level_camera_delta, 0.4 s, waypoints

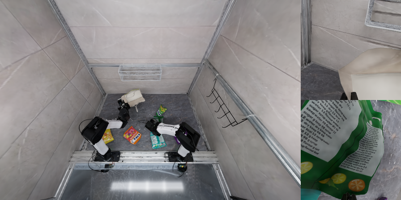R 110 848 362, 38 75 54, 59 -64 49, 0. L -270 680 553, -34 -6 94, 93 -16 33, 3. Camera 906, 0 77 64, 100 0 0

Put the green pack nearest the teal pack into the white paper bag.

R486527517499495513500 L500500500500500500497
